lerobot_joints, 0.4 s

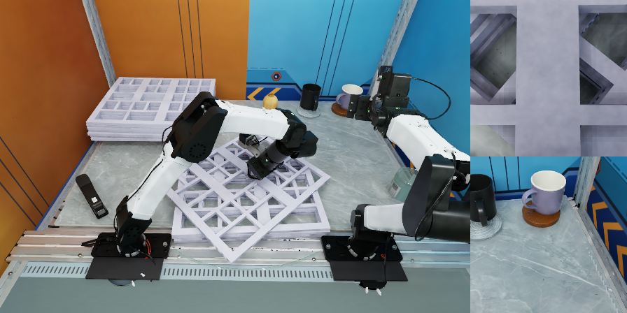R joints -8 55 43 -12 6 0, 334 -369 241, 89 -23 -39, -23 -97 4, 93. L joints -67 130 109 -80 -28 -113, 230 -27 57, 35 36 -87, 70 -72 -1, 32. Camera -385 33 676, 74 0 -67, 1 -100 1
{"right_j1.pos": -7.8, "right_j2.pos": 54.7, "right_j3.pos": 42.8, "right_j4.pos": -11.5, "right_j5.pos": 6.3, "right_j6.pos": 0.0, "right_grip.pos": 100, "left_j1.pos": -66.5, "left_j2.pos": 130.4, "left_j3.pos": 108.7, "left_j4.pos": -80.0, "left_j5.pos": -27.6, "left_j6.pos": -113.3, "left_grip.pos": 35}

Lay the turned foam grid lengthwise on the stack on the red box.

{"right_j1.pos": -7.8, "right_j2.pos": 54.7, "right_j3.pos": 42.8, "right_j4.pos": -11.5, "right_j5.pos": 6.3, "right_j6.pos": 0.0, "right_grip.pos": 100, "left_j1.pos": -67.1, "left_j2.pos": 127.0, "left_j3.pos": 121.0, "left_j4.pos": -92.5, "left_j5.pos": -28.8, "left_j6.pos": -106.7, "left_grip.pos": 0}
